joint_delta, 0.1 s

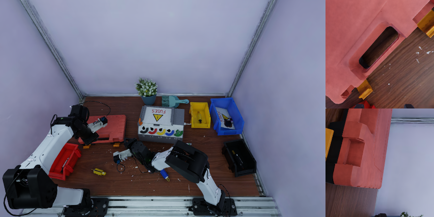R joints 61 120 58 48 17 -85, 307 149 99, 70 67 -25, 19 16 97, 0. L joints 1 81 67 -59 0 47, 297 311 146, 30 0 -96, -69 -70 -21, 37. Camera -117 -69 877, 64 1 -77, 0 -100 -1

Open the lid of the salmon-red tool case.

R498544488577476484500 L485511523479498603503
